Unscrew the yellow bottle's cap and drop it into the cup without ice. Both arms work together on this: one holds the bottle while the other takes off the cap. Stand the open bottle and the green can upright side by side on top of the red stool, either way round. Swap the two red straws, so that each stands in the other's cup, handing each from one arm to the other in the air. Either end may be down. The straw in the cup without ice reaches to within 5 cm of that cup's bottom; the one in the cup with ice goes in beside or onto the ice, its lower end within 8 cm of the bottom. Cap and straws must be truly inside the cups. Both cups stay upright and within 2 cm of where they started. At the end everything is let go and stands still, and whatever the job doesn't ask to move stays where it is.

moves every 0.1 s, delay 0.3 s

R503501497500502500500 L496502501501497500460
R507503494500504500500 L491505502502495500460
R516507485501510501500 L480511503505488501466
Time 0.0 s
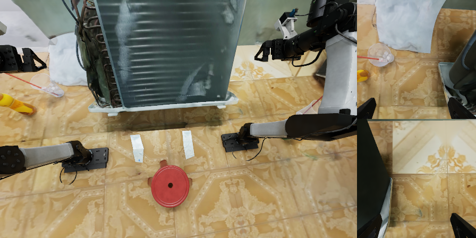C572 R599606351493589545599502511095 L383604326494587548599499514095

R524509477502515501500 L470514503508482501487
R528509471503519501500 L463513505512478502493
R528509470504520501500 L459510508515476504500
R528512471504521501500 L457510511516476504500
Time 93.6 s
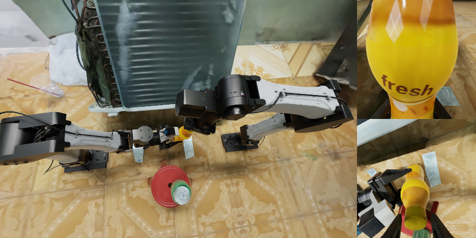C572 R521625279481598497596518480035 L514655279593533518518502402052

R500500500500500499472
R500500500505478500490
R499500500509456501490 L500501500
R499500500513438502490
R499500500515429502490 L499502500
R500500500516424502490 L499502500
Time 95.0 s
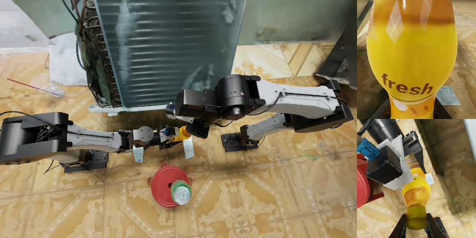C572 R521625279480598497523508597029 L514656279592534518518502402052

R500500501517421502490 L499499499
R500500501517421502490 L499498499
R499500501517421503490 L499498499
R499500502517421503490 L499498499
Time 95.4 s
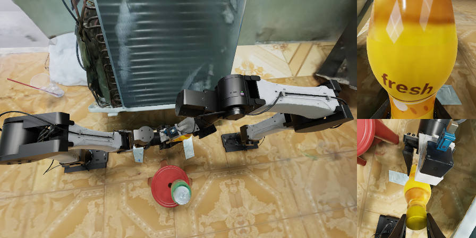C572 R521625279480598497450493586028 L514657279592535518519502402052

R499500502517421503490 L499498499
R499500502513443502490 L499498498
R499500502508465502490 L499498498
R500498503505483501490
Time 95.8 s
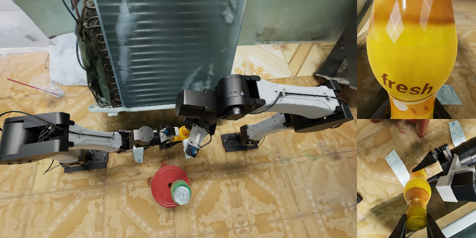C572 R521625279481598496405482526028 L514657279592535519519502402052

R501495503503492500490
R502492503502496500490
R502489503
R503486503 L499502499
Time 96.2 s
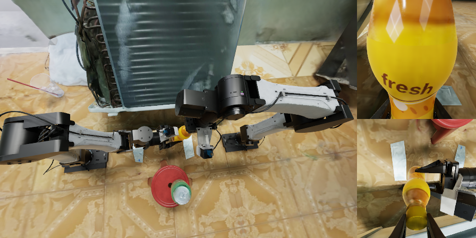C572 R520625279480598496403479487028 L514656279593533519519502402052

R503486503 L499502499
R503489503
R504491502
R504492501
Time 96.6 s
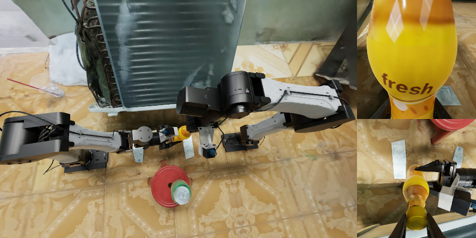C572 R520622279478598496404478484028 L514656279593533518518502402052

R503492501
R503492501
R502497501500501497490
R501500501500501497490
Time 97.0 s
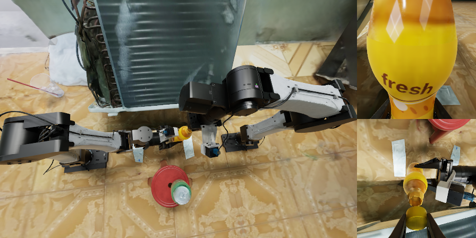C572 R521618279477597497404477484028 L514656279593533517518502402052

R500502501500501497490
R499502501
R499501501
L501498500
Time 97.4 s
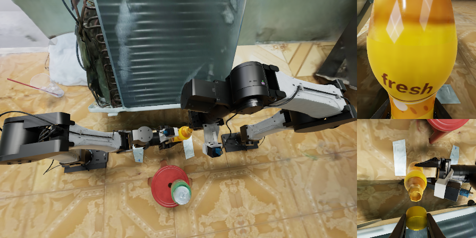C572 R522616279478597497404477484028 L514657279593534517518502402052

L501498500
L501498500
L501498500
L501498500
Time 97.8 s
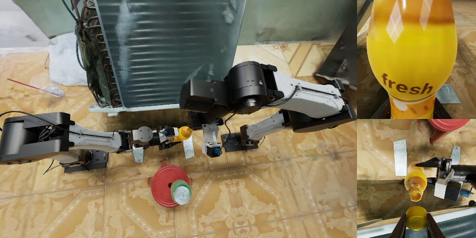C572 R522616280479598497404479484028 L514657279592534517518502402052

L501498500
L501498500
L501498501
R503500503499503500490 L501498501
